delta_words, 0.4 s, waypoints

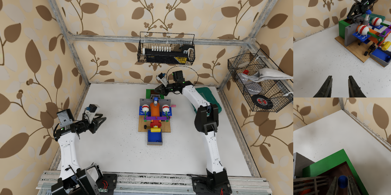R 78 728 675, -83 49 26, 40 22 89, 17. L -235 664 407, 60 41 68, 74 1 -67, 29. Camera 879, 1 77 64, 100 -1 0

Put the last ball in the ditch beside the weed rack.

R left 1 up 2 tipaway 1 ccw 1 tipleft 1 close 17 L left 1 tipaway 0 open 1
